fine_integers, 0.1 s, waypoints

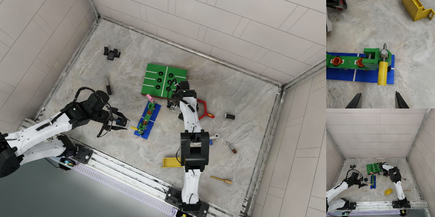R 389 -177 14, -1 -33 -95, -100 4 -1, 39. L 211 91 130, 14 -73 -66, -99 -10 -11, 37. Camera 128 -128 1012, 24 10 -97, 40 -92 0
38946,-17732,1429,19944,-20872,3399,3864,21054,9108,13000,18095,-17253,9179,3673

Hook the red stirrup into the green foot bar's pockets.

38985,-17738,1427,20031,-20757,3453,3932,21049,9064,13067,18058,-17211,9113,3802
